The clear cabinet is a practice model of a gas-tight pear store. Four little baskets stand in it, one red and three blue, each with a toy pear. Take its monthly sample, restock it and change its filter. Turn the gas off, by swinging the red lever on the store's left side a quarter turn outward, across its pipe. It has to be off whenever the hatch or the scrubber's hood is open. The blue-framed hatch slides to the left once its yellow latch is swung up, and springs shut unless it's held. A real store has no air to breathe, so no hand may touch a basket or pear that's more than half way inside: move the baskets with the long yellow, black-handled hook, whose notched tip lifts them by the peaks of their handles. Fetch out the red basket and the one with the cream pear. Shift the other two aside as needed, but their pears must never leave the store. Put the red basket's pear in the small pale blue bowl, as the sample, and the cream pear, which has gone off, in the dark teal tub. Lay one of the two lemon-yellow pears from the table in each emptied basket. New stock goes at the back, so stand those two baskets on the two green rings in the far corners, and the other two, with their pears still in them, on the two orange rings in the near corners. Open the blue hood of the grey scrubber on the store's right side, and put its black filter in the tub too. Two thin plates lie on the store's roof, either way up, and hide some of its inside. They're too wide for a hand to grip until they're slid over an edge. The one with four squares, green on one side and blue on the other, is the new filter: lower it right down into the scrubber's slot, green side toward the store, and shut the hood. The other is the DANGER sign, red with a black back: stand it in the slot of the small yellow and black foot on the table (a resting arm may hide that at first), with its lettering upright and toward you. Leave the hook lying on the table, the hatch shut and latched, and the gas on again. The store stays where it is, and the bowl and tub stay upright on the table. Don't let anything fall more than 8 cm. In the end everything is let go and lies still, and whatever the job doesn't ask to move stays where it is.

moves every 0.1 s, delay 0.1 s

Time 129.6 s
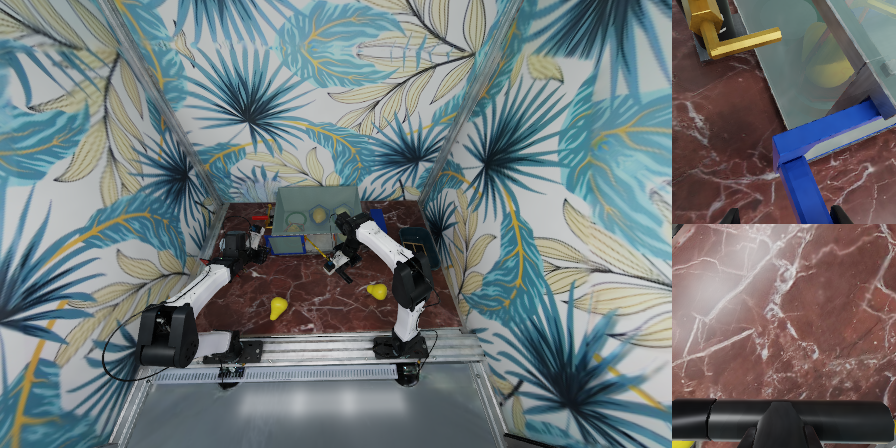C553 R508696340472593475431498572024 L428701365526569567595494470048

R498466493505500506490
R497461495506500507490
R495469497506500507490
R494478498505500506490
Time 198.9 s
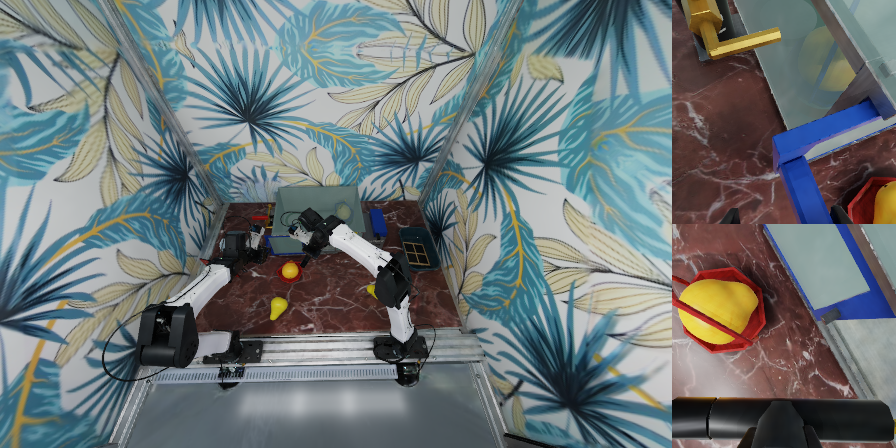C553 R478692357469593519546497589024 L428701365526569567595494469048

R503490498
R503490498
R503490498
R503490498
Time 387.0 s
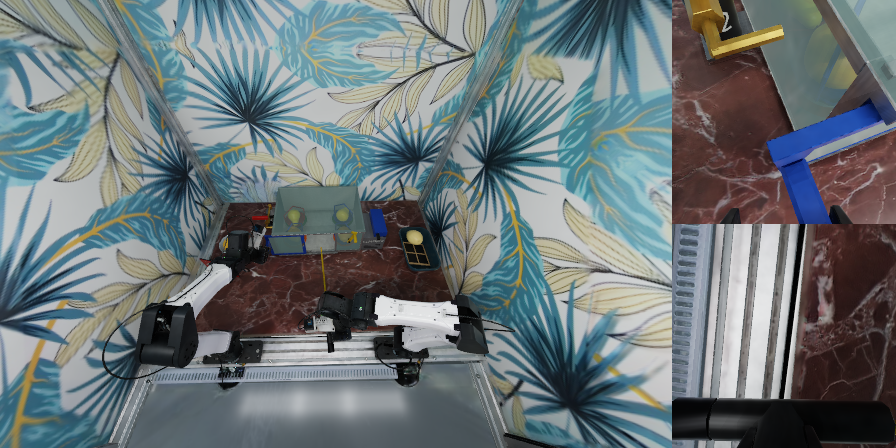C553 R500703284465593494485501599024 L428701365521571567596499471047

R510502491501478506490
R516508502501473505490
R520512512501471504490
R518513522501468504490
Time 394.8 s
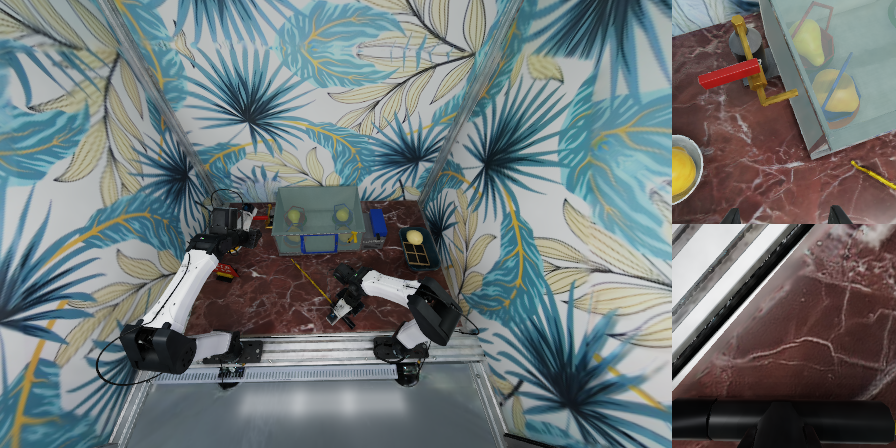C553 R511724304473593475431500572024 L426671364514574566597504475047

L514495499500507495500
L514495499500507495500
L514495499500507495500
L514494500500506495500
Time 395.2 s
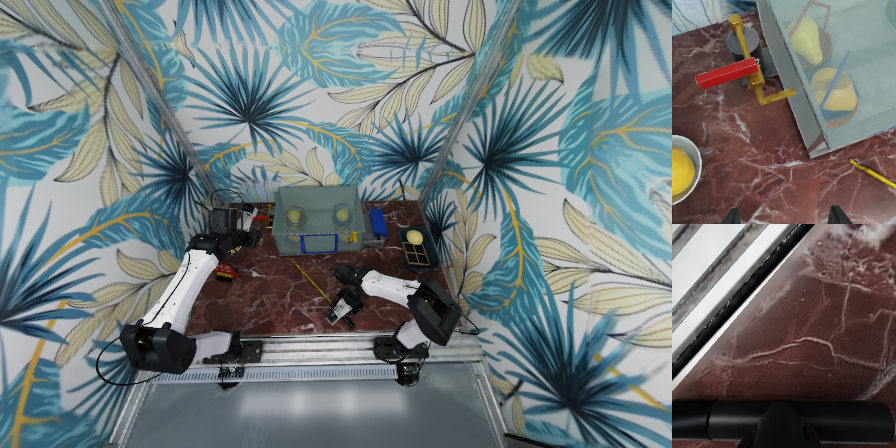C553 R511724304473593475431500572024 L426671364515574565596504474047

L514494500500506495500
L514494500501506495500
L514494500501506495500
L514494500501506495500
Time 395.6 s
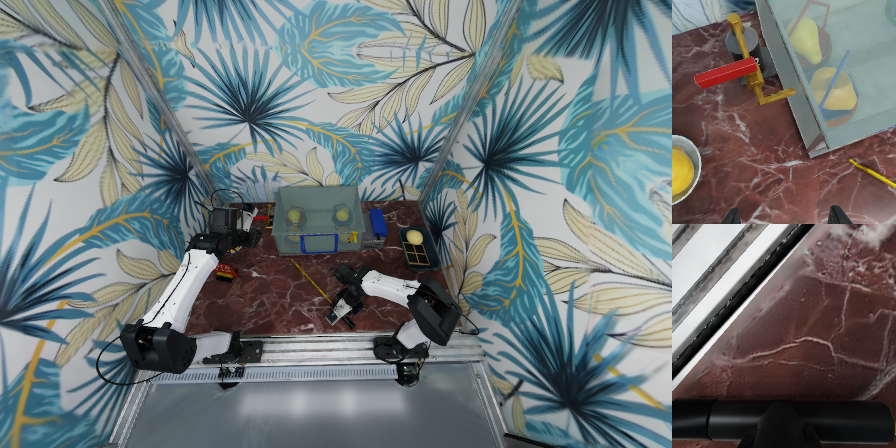C553 R511724304473593475431500572024 L426671364515574565596504474047

L513494500501506495500
L514494500501506495500
L514494500501506495500
R500499500500500500532 L510497514500507495460
R500499500500500500532 L507501528500507495460
R500500500500500500526 L507502532500507495473
L508502536500508495493
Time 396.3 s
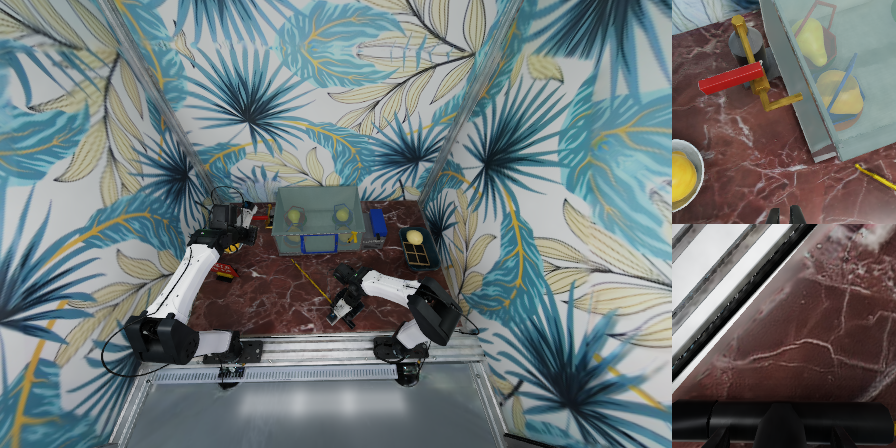C553 R511724304473593474431500572054 L424673369515576563596503474003

L508497539502509495500
L508494537503509494500
R504486503 L509497534502509494500
R507471505502499499500 L510498531502509494500
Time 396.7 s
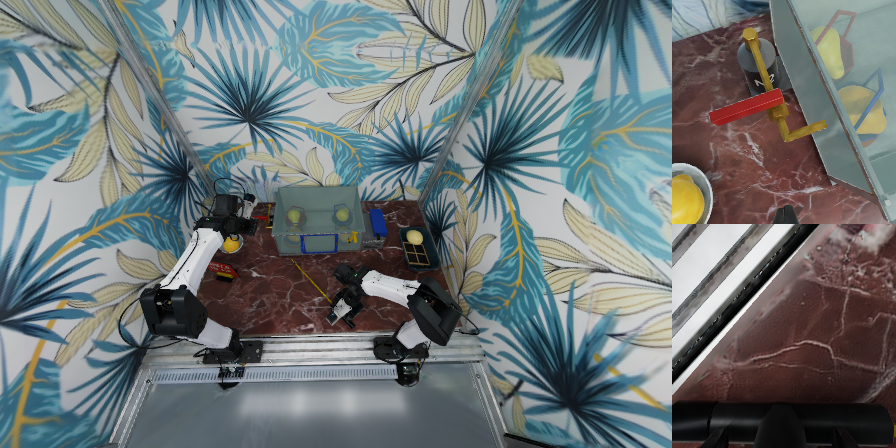C553 R511724304473593474431500572055 L421676380516577561596502472000

R509457507 L510497534502509494500
R508461506503498500500 L511498526502509495500
R511463504501501502500 L510500529501509495500
R513465502499503503500 L509501533501509494500
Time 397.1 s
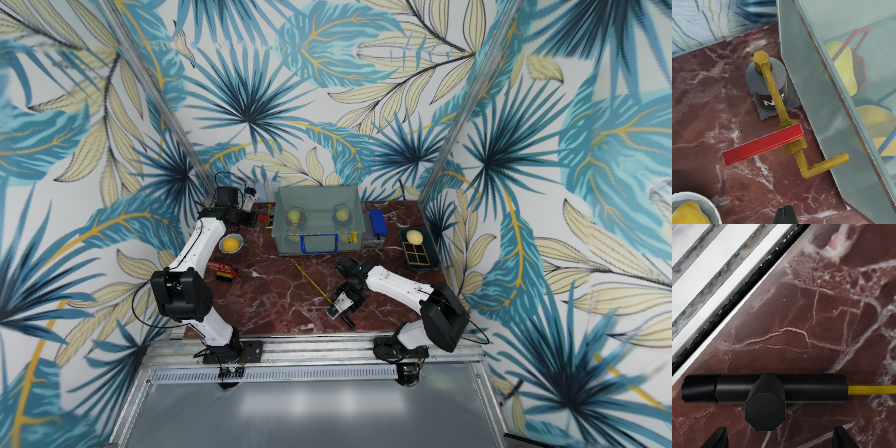C553 R511713307470592477431496573055 L419678390517578561595502470000

R510466503499504504500 L508501534501508494500
R503474507502507507500 L507505534499508494500
R501487509503510509500 L508506534498509494500
R501495509503511508500 L510504531499509494500
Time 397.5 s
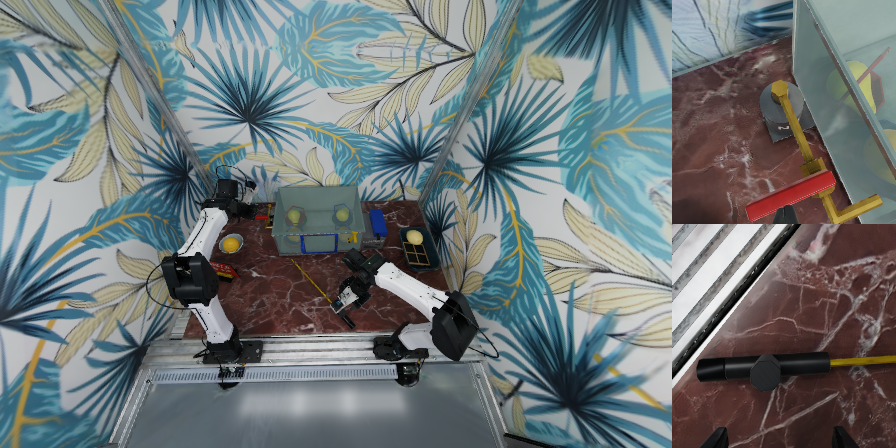C553 R514704309463591480437492577055 L416679402518577561595502469000

R500496514504515510500 L510506524498508495500
R497494519506518512500 L510507517497507495500
R497490524508521514500 L509503511498506497500
R497487526509522516500 L507503504498504498500
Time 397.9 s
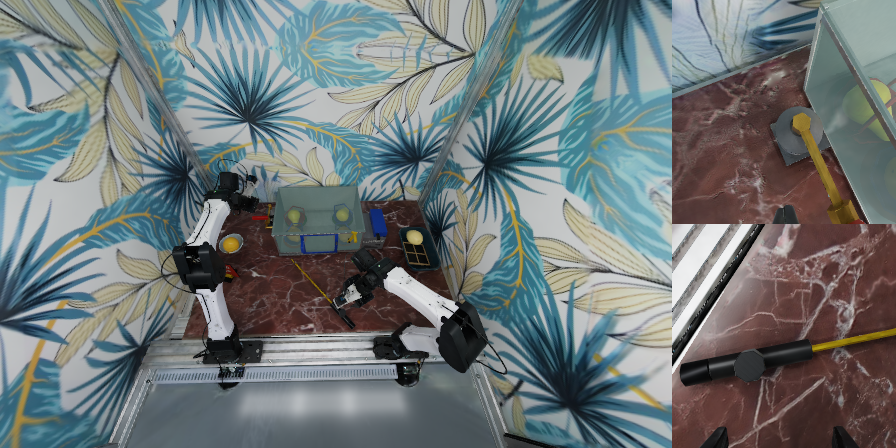C553 R515704313453588489450484585055 L414681411519578560594502467000

R497485528509523517500 L509502499498504497500
R497485529509523517500 L510501500499504497500
R498484529509523516500 L510500501500504497500
R499483531510524516500 L510500501500504497500
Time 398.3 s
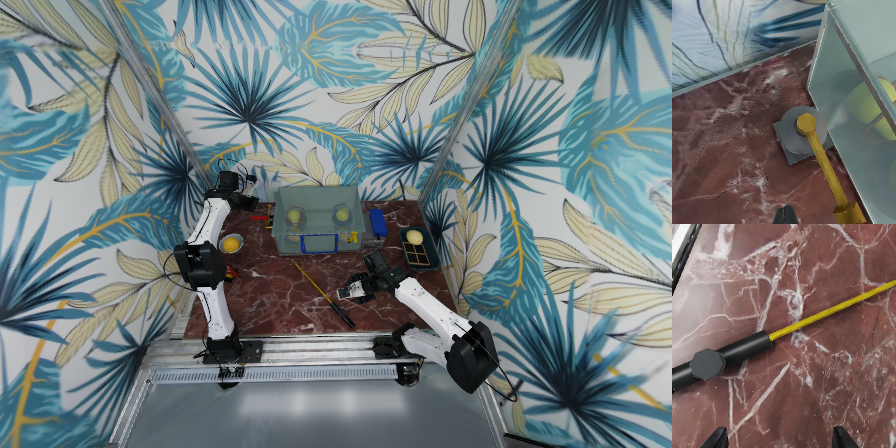C553 R516701319441580507473472592055 L413682411519579559594503467000

R501483533511525516500 L511500501500504497500
R502482535512525515500 L511500501500504496500
R503481536512526515500 L511500501500504496500
R504479537513526515500 L511500501500504496500
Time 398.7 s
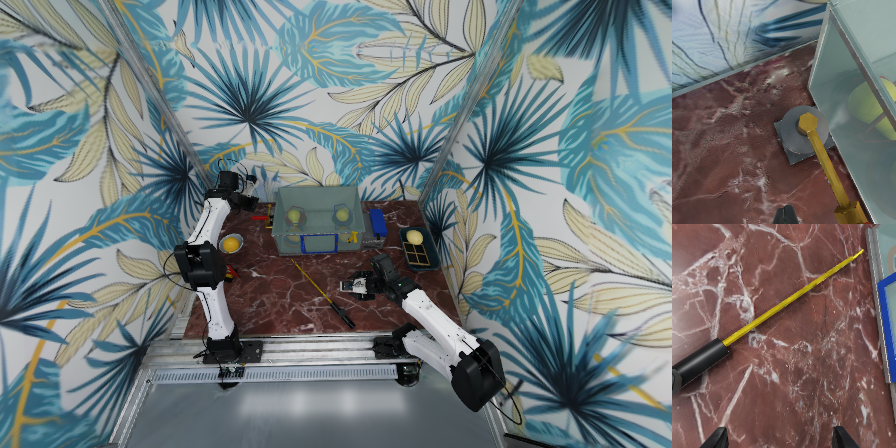C553 R517699325434570526498464593055 L413682411518579559594503467000

R505477536513527517500 L511500501500504496500
R505475536513527518500 L511500501500504496500
R504472535513527519500 L511500501500504496500
R504470535513527519500 L511500501500504496500
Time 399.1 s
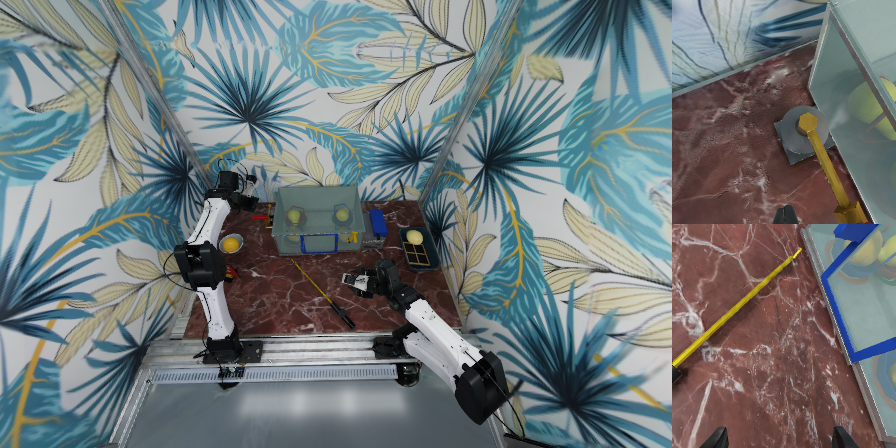C553 R518697331433559545524459588055 L413682411518579559594503467000

R505470535513528520500 L510500501500504497500
R506469534514528520500 L508500500500503498500
R507472534513528520500 L506500500
R509472534513529520500 L505500499
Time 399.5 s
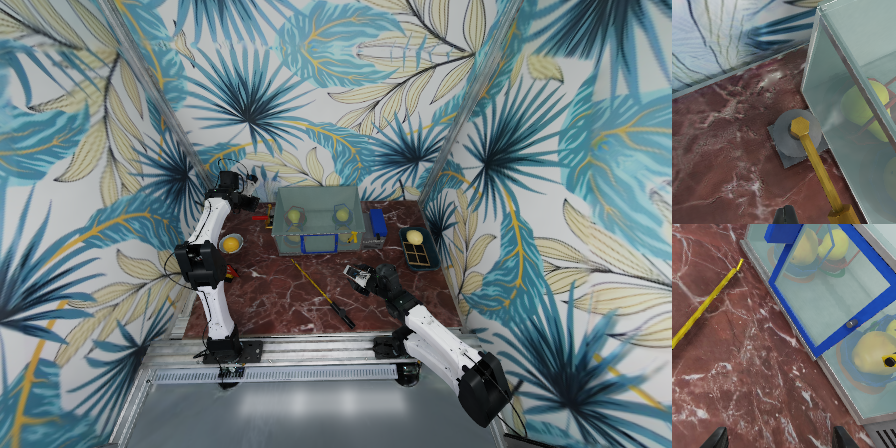C553 R519695338438547563549460578055 L415682412521578559594501465000

R510471534513530521500 L504500500
R511471533513530521500 L504500500
R513469532514530522500 L503500500
R514465530515530523500 L503500500
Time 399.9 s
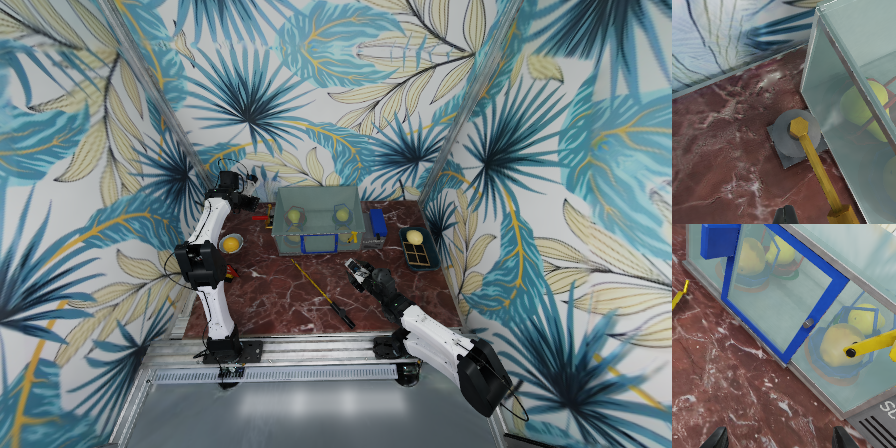C553 R520695344449536578569464562055 L415682412522578559594501465000

R515463529516530524500 L504500500
R515460527517530525500 L504500500
R515457527517530525500 L504500500
R515454526517530526500 L503500500
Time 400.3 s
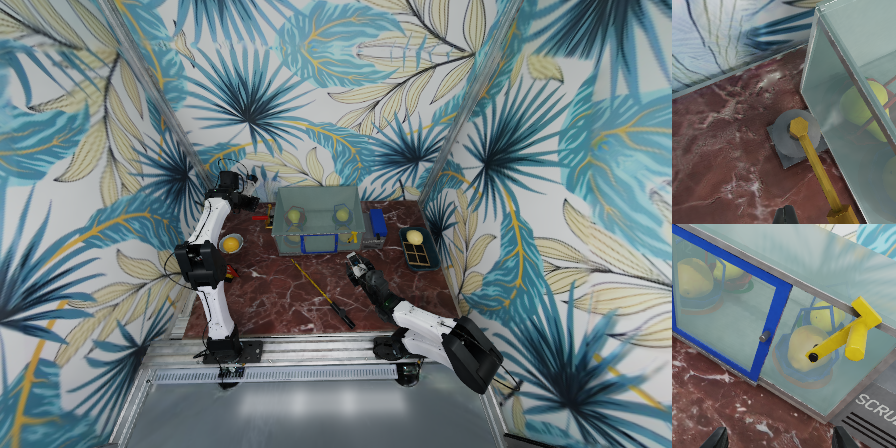C553 R521693351464525590586471542055 L415682412522578559594501465000

R515456526517530526500 L503500500
R514456527517531526500 L503500500
R513461520515524522500 L502500500
R514466513513520518500
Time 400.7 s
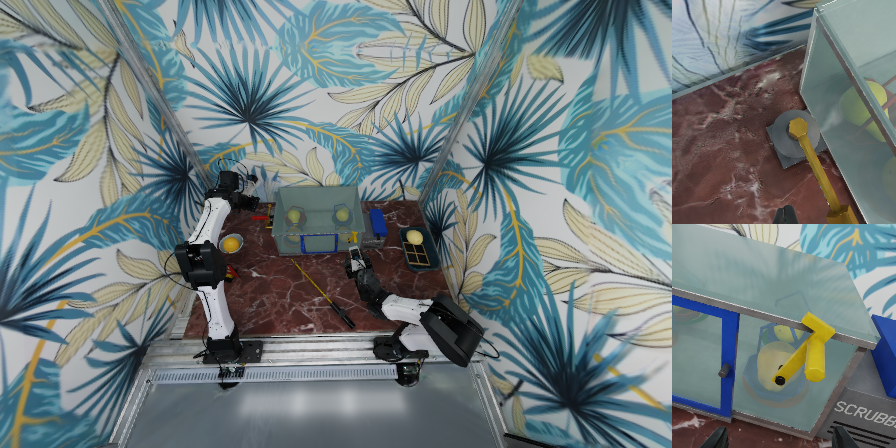C553 R522690358483515597596481520055 L415682412522578559593500465000

R514471509511516516500
R509479506508512511500
R506485504506508508500
R504488501505505505500
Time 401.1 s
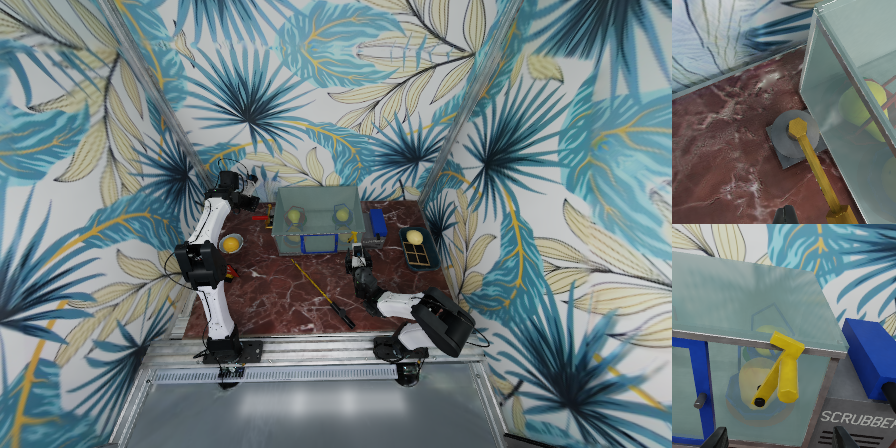C553 R525688360493510599599487508055 L415682412522578559593500464000

R503490500504503504500
R503493500503502503500
R503493500502502503500
R504495499502502502500
R504496499502502501500
R504495499502502502500
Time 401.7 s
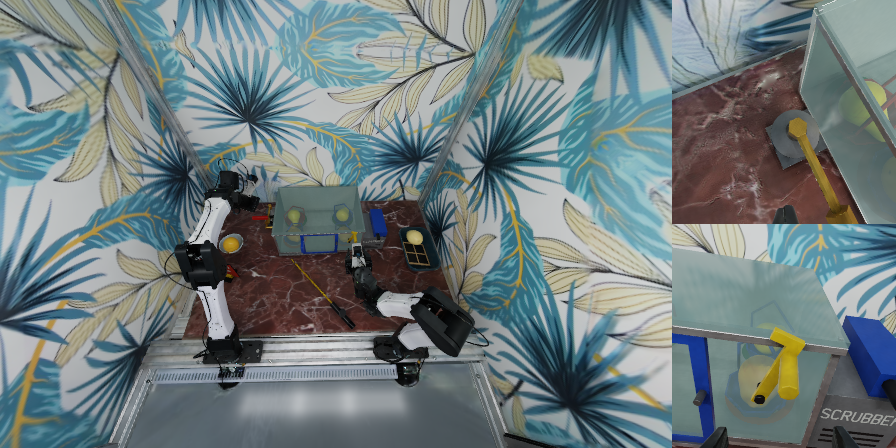C553 R525688360493511599599487508055 L415682412522578559593500464000

R504494500502503502500
R504493500503503502500
R504492500503503503500
R505491500503503503500
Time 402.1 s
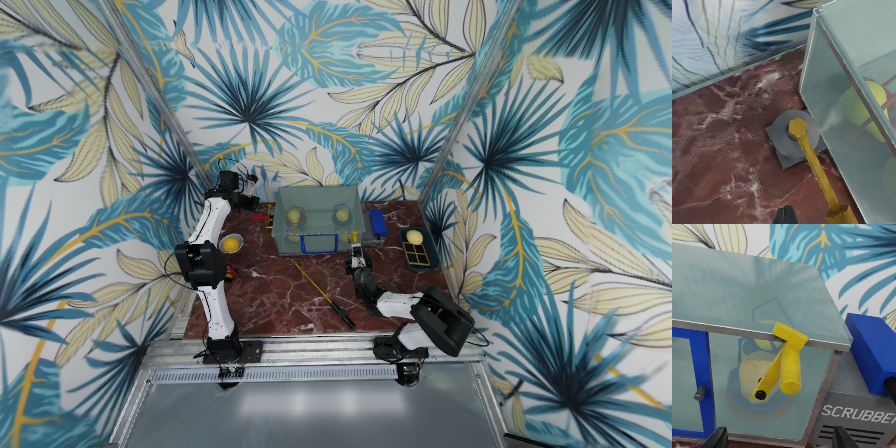C553 R525689360493512599599486509055 L415682412522578559593500464000

R505491500503503503500
R505491500503503503500
R504490500504503503500
R504489500504503503500
R504489500504503504500
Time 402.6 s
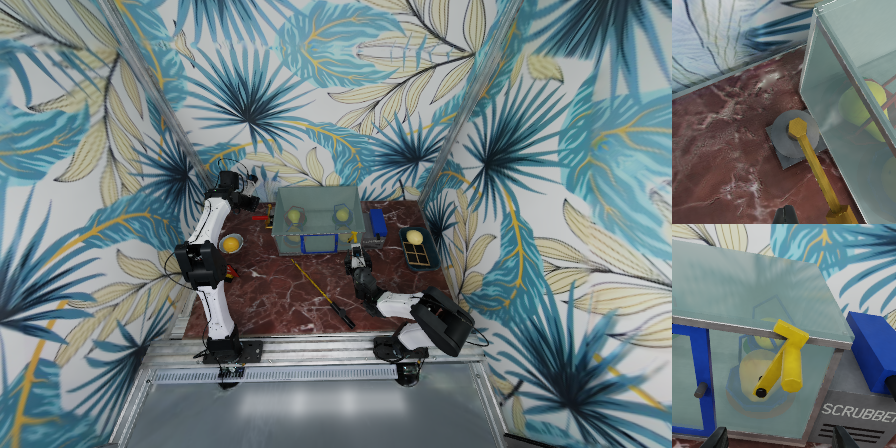C553 R524689360492512599598486510055 L415682412522578559593500464000

R505489500504503504500
R505489500504503503500
R505489500504503503500
R504489500504503503500
R505489500504503504500
R505489500504503504500
R505489500504503503500
R504489500504503503500
R504489500504503503500
R505489500504504503500
R505489500504504503500
R505489500504504503500
R505489500504503504500
R505489500504504503500
R505489500504504503500
R505489500504503503500
R505489500504504504500
R505489500504504504500
R505489500504504503500
R505489501504504503500
R505489500504504503500
R504484515506503504479 L500513501
R502480529507502505479 L501526502499500501500
R500476536508502506489 L501533503
R497475534509501506500 L502537503498500502500
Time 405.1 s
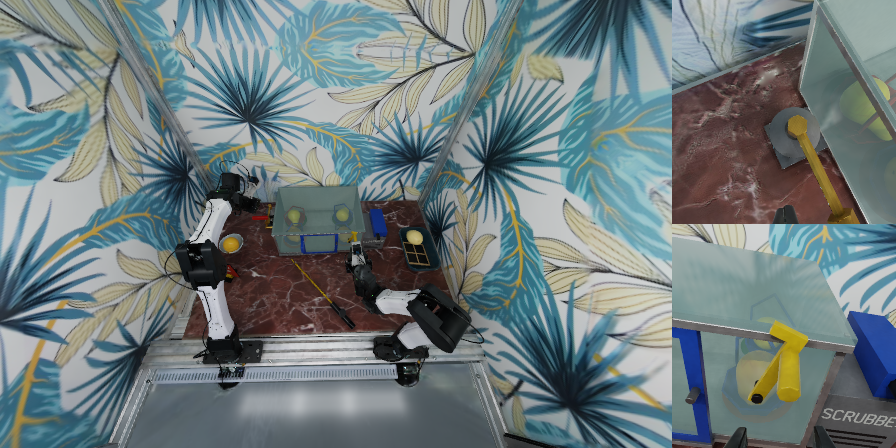C553 R525690364493513599599486509035 L415686412522579557593500464000

R496478528508500505500 L502539504499500503500
R491483519507503500500 L497527491497500504500
R485485512507506497500 L492514477494499505500
R480485506507506489500 L491507466491499506500
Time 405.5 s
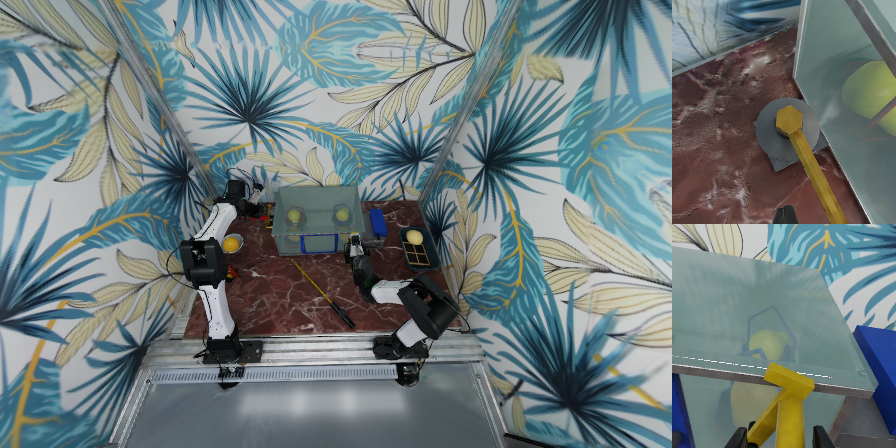C553 R523689372493512599599485509035 L417694412523580556593500462000

R478485502507506483500 L492507455487498507500
R475490500506504478500 L496508450486498507500
R474495500505503475500 L500510447485498506500
R476501500505503474500 L506510448485497504500
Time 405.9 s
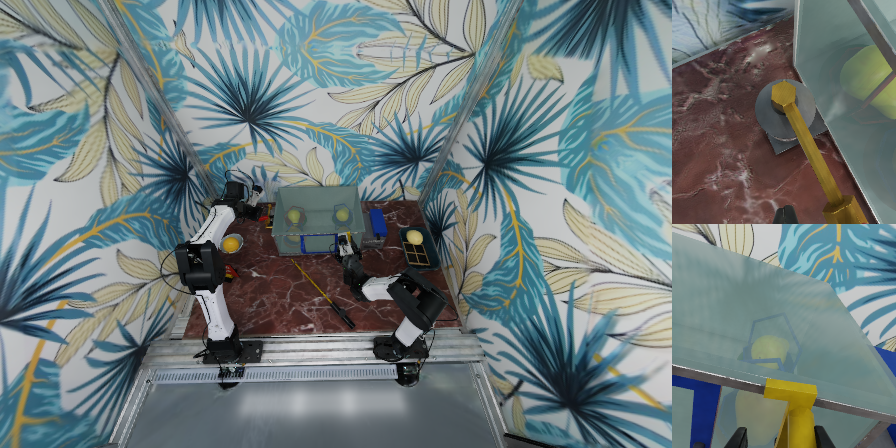C553 R515689373496510599594468507035 L416693406520581555593503463000

R479505500505504474500 L510510450486496503500
R482509500506504474500 L515506457491497501500
R484511499506504474500 L519501464495497500500
R489513499506504474500 L520498471497497499500
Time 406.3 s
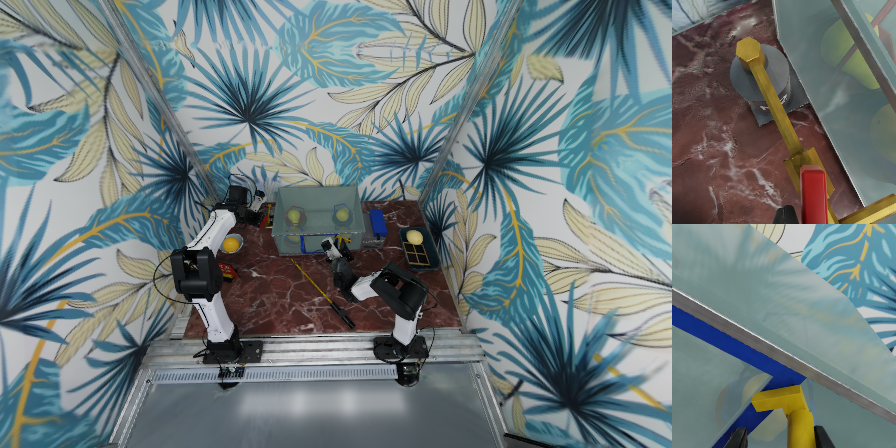C553 R507695372498509600581441507035 L420693397517585551593504464000

R492513499506504475500 L522495478499498498500
R494511500506503480500 L524494482500500497500
R493510500506503485500 L523494484500502496500
R492507499505502492500 L523494486500503495500
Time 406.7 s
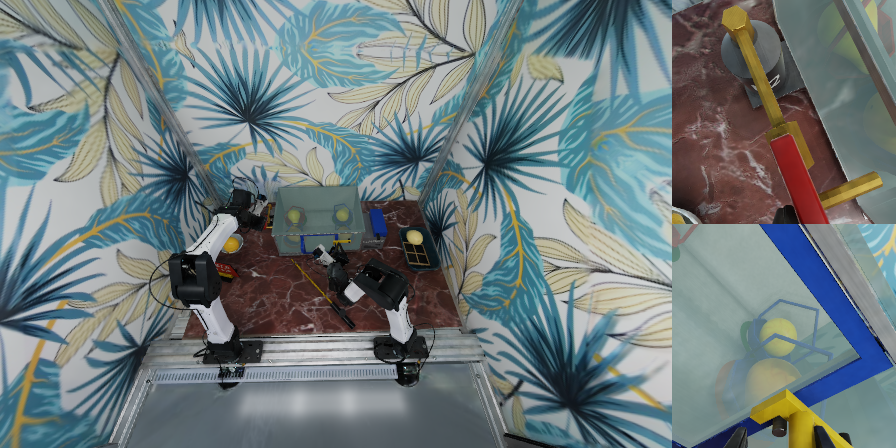C553 R505702372501507600563422505035 L421693393512585551595506468000

R490510498502501495500 L523494488499504495500
R489511497500499496500 L517493480497507493500
R489512497498497496500 L510492472495509492500
R494507496497495495500 L504478472496509492500
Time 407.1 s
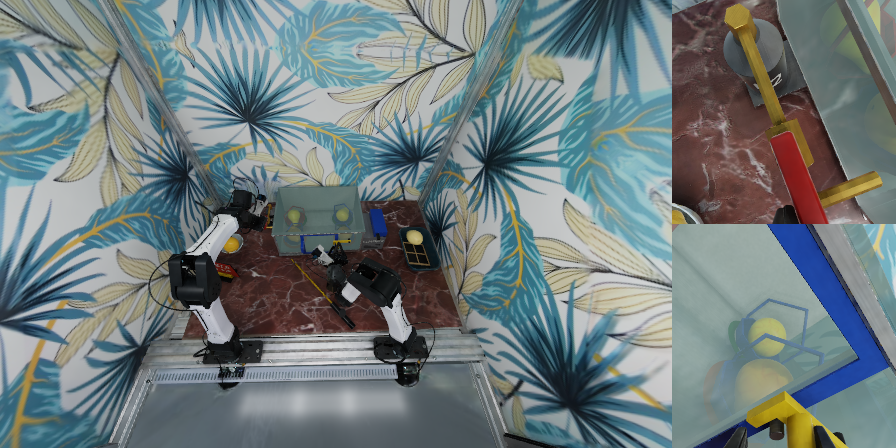C553 R505702373505502600561421498035 L421693392511586550595506469000

R499502495495494494500 L499466475498508493500
R502499494495493493500 L495460482501505495500
R502498485496495495500 L494461490502503497500
R502496480 L490468492501500499500
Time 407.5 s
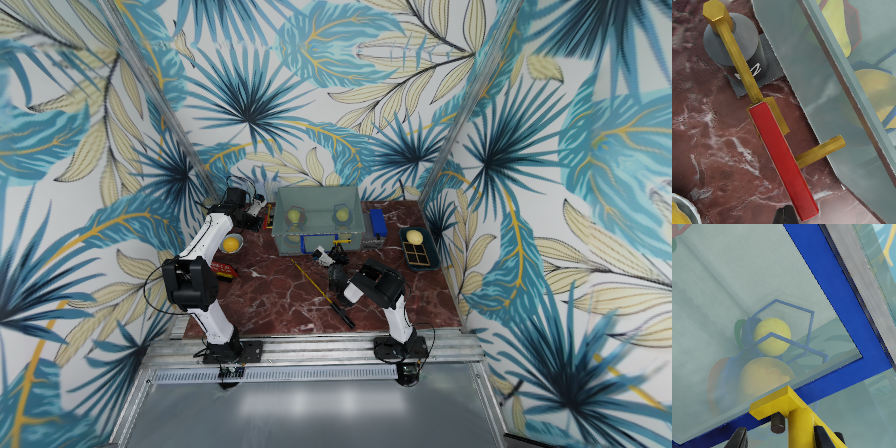C553 R505703371500506600557418504035 L422687387520586547593499462000

R501494477 L489476493
R500492478501502502500 L490484493499498501500
R501492481502503503500 L490489494498498501500
R502492484502503503500 L491491495498498501500
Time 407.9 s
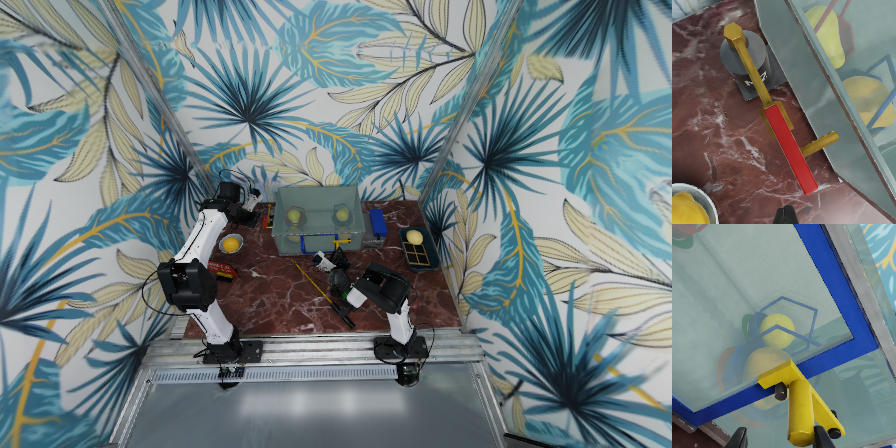C553 R506702366498507600555416507035 L421680387521586548592499462000

R503493486502503503500 L490493497498498502500
R504489488503504505500 L490497497498498502500
R506485490504505506500 L490499497498498502500
R507484492504505506500 L490500497498497502500
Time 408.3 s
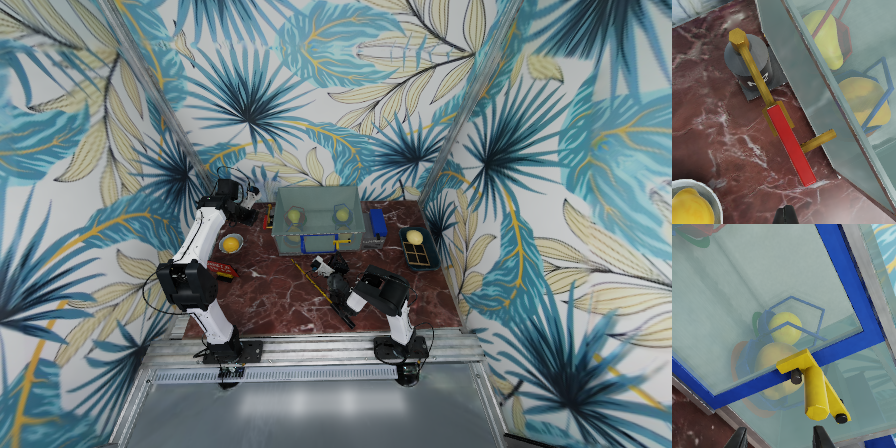C553 R504704362496509600552415510035 L420677387520586547592499461000

R507484493504505507500 L490499498499497501500
R507485494504506507500 L490499499499497501500
R506486495504505507500 L491500499499497501500
R506486496504505507500 L492500499
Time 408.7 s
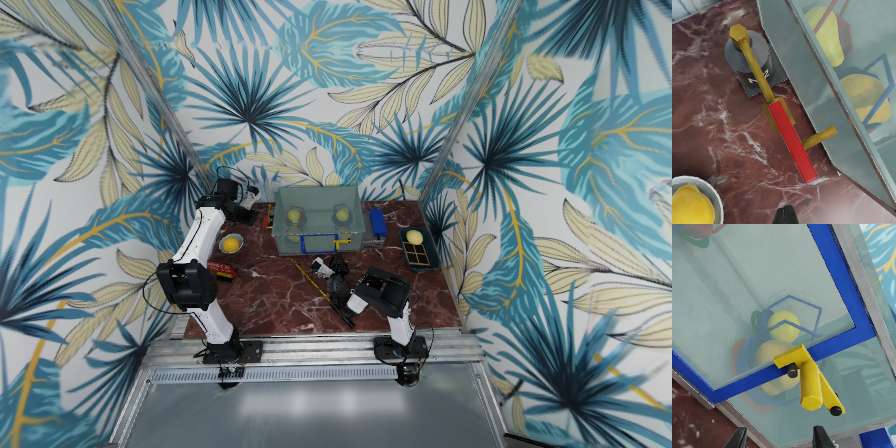C553 R504703360497509600552415509035 L420677387520586546592499462000

R507486497504505507500 L492500499
R506486498504505507500 L492500499
R506486498504505507500 L492500499
R506485498504505507500 L492500499
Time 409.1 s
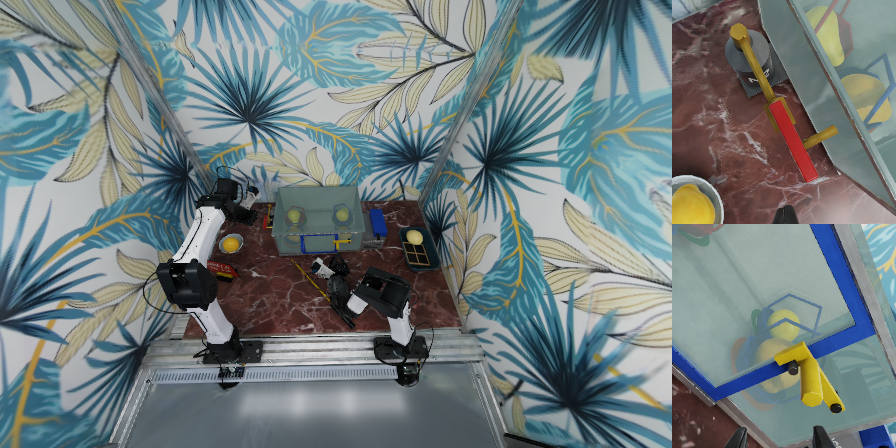C553 R505704360497509600552415509035 L420677387520586546592499462000

R505485498504505507500 L492500499
R505486498504504507500 L492500499
R505486498504504507500 L492500499
R505486498504504507500 L493500499
R505486498504504507500 L495500499
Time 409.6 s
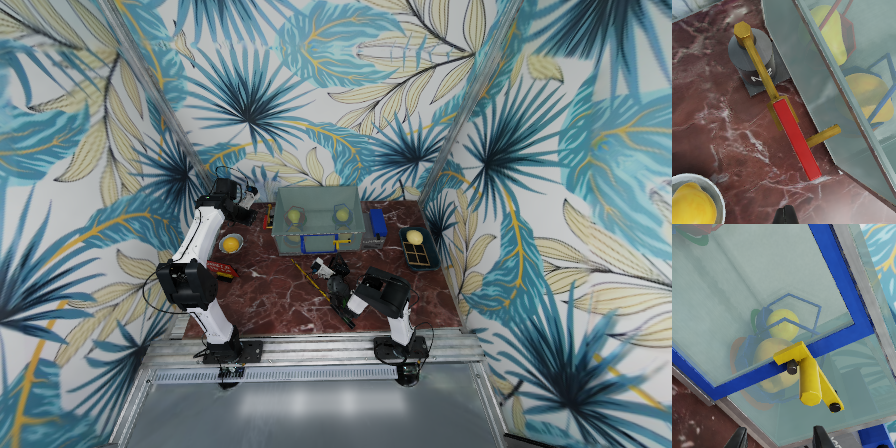C553 R505704359497509600552415509035 L418677386520586546593499463000

R505486498504504507500 L498499499
R505486498504504507500
R504487499504504507500
R503490500503503505500
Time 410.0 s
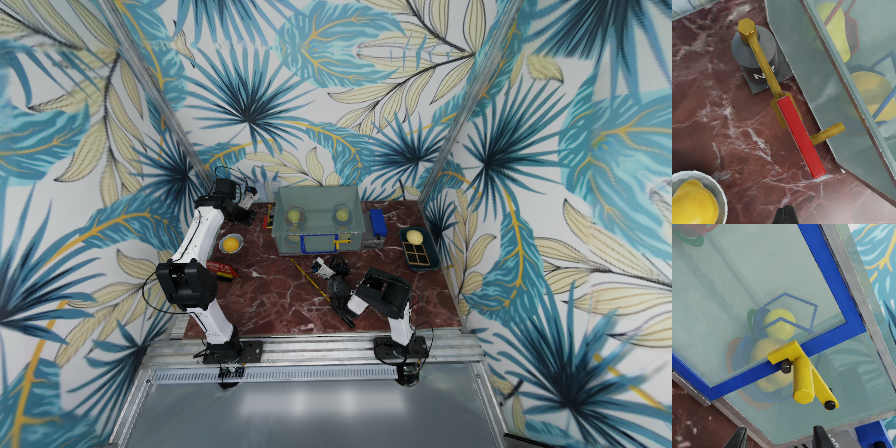C553 R505702359499507600554416507035 L418677386519587546593499463000

R502494500502502503500
R501496500
R501497500
R500497500
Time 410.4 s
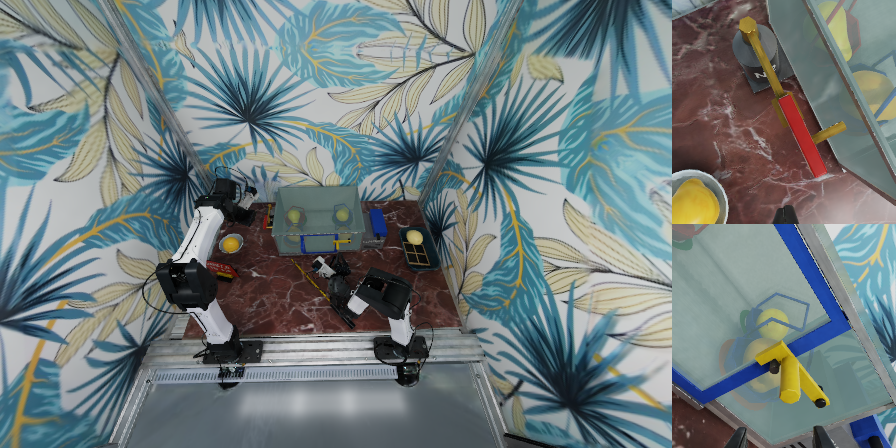C553 R506701359500506600556417505035 L418677386518587546593500464000

R500497500
R500498500
R500498500
R500498500
R500498500
R500498500
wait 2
R509493495496500508535 L501495486505498499540
R517489489492501515535 L502491472510495498540
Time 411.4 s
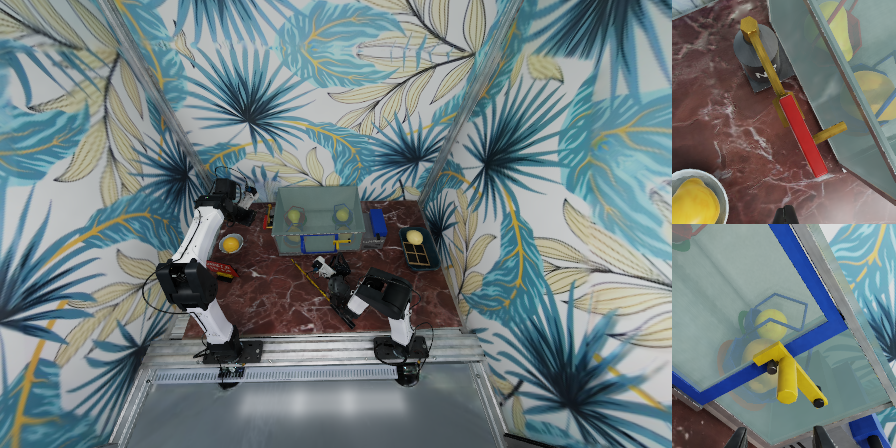C553 R506700359501506600557418504043 L418678386518587546593500464007

R516490490492501513518 L502491472510495498540
R517496489489500514500 L502482474514493497531
R519509488485499512500 L502483478517492497523
R517514489486499507500 L503495480511494497508
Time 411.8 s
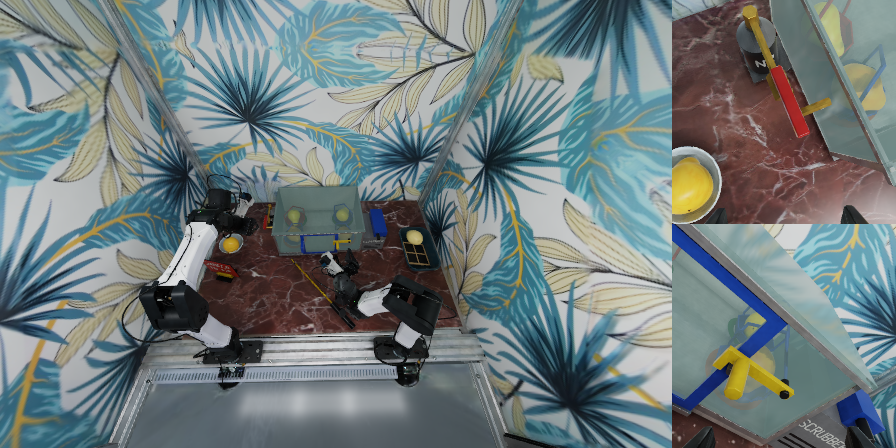C553 R512691356500509600573432506069 L418674375517582555595501470065

R518510488485499510500 L504492478513494497500
R521512487483499511500 L504489478515493497500
R519513489485499508500 L503495480511494497500
R521510487484500511500 L503489478513493497500
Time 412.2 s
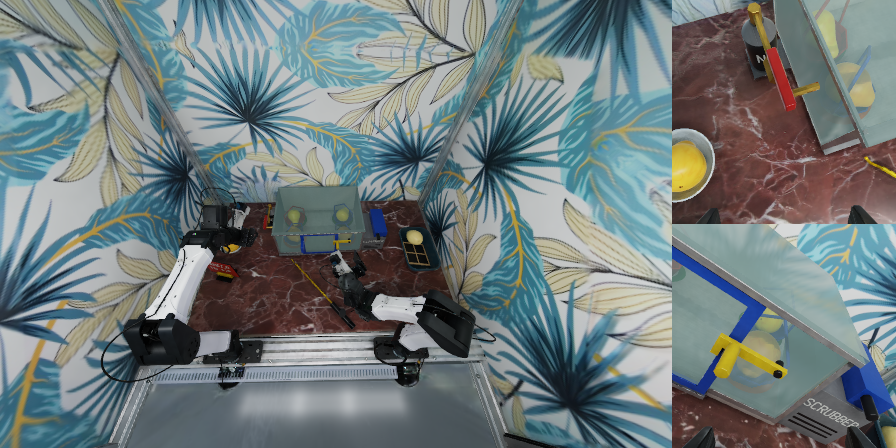C553 R517687352497518598583446513069 L419672364515575564597501476069

R522514485482499511500 L502488476515492496500
R518514488484499508500 L502497479511493497500
R520508487484499511500 L500489477515491497500
R519508486482498512500 L498485480518489497500
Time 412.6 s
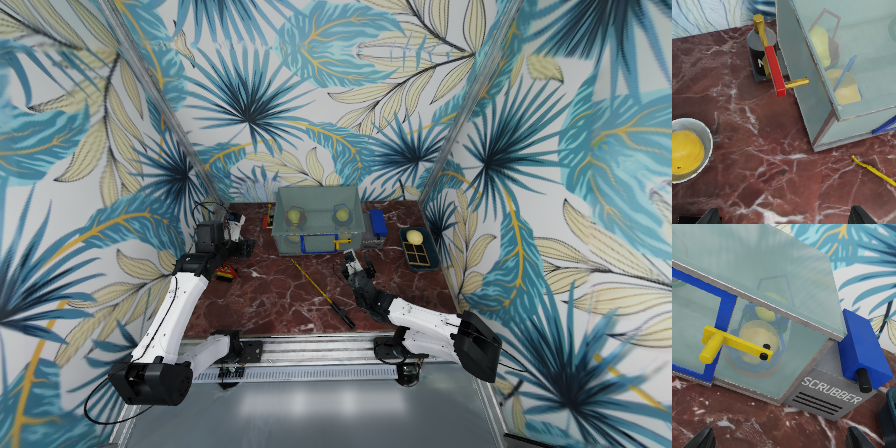C553 R524685348493527596591461517069 L421668355513566574598501482069

R516506488485498509500 L498492483514490498500
R514500487486498512500 L496491493511492498500
R513503487485498511500 L496496503506494499500
R514502487485498511500 L497504505503496500500
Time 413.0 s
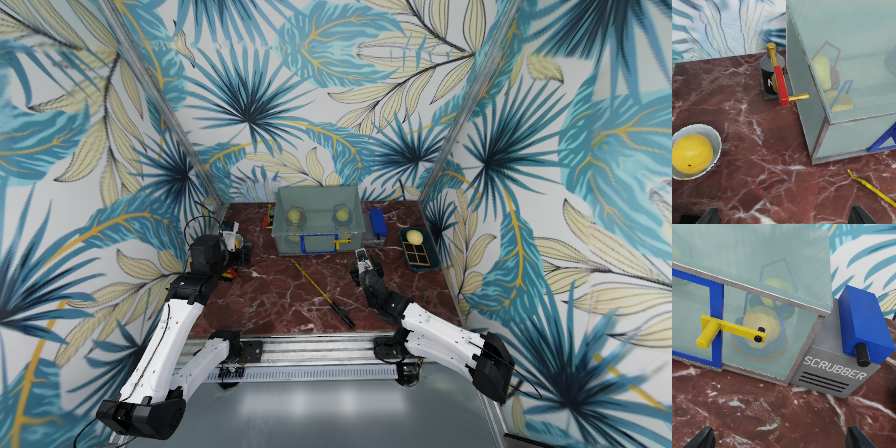C553 R531684345489536593595476521069 L421663348509554584599500489069

R509501490489498507500 L499507504
R505503491489497506500 L500507504500500500500
R505504492490498505500 L501506503
R506502493490498505500 L501507503499501500500
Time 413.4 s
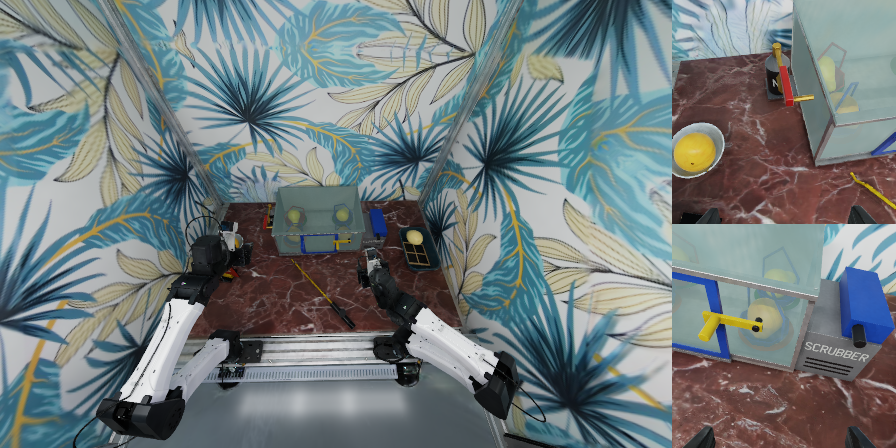C553 R535682342484541590597488522069 L420664348507554584600500491069

R505499493492498505500 L502508503498502500500
R505497493493498505500 L502509503497502500500
R505497494493498505500 L503509502497502500500
R505497494493499505500 L503507502497502500500
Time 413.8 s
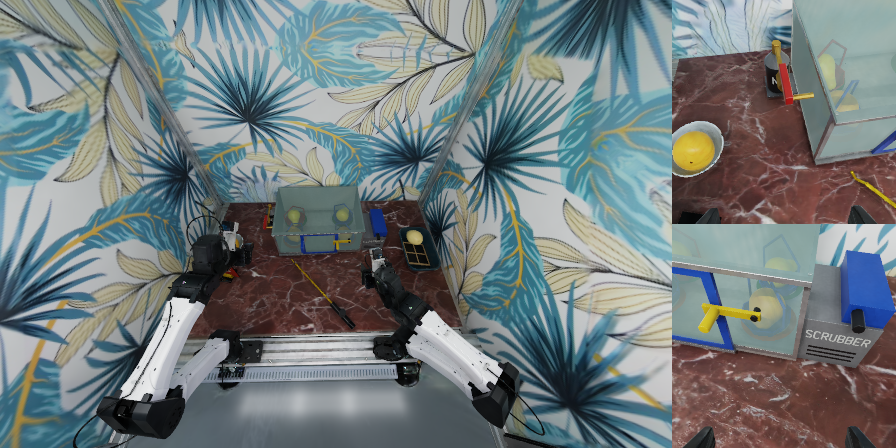C553 R537682341482545587597496523069 L420665349507555583600500491069

R503498496494498503500 L503505501
R500500496496498502500 L503504502
R499500498497498501500 L503502502
R499499498 L503501502
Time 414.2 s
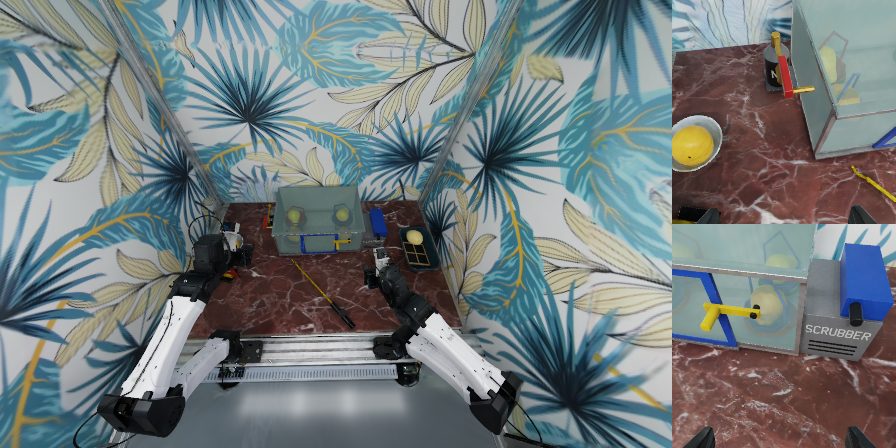C553 R539681340479547586597500523069 L420667348507557582600500491069

R499500499 L503501502
L503501502
L503501502
L503501502
L502501502
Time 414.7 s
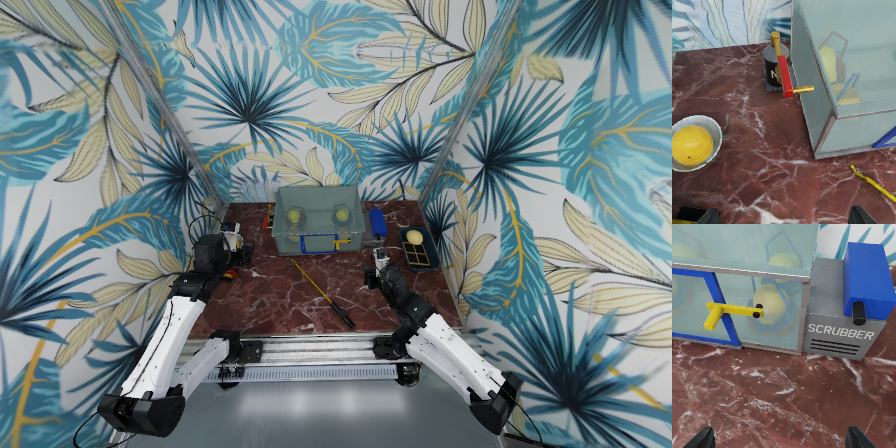C553 R538681339479548585597501524069 L420667348507557582600500491069

L502501502
L502501502
L502501502
L502501502
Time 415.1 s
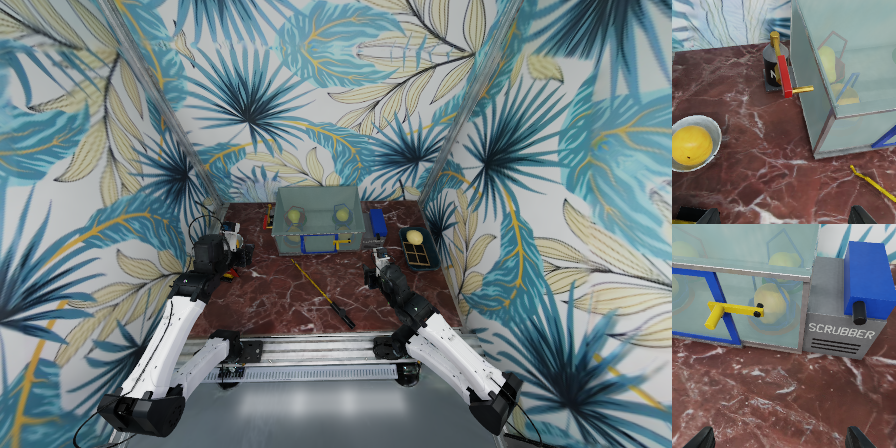C553 R538681339478548585597501524069 L421667348507557582600500491069

L502501502
L502501502
L502501502
L502501502
L502501502
L502501502
L502500502
